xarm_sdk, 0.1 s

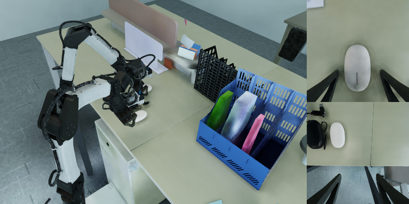R 267 -53 135, 29 10 -95, 34 -94 0, 77. L 414 271 21, 48 16 -86, 28 -96 -2, 93. Camera 159 -808 911, 21 71 -67, 96 -29 0
right.set_servo_cartesian([267.0, -53.4, 135.4, 179.7, -17.7, 20.2])
right.set_gripper_position(695)
left.set_servo_cartesian([414.0, 271.1, 21.1, -178.6, -30.5, 15.4])
left.set_gripper_position(838)

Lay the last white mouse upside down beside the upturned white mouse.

right.set_gripper_position(696)
left.set_servo_cartesian([417.2, 275.2, 20.0, -180.0, -31.3, 16.5])
left.set_gripper_position(849)
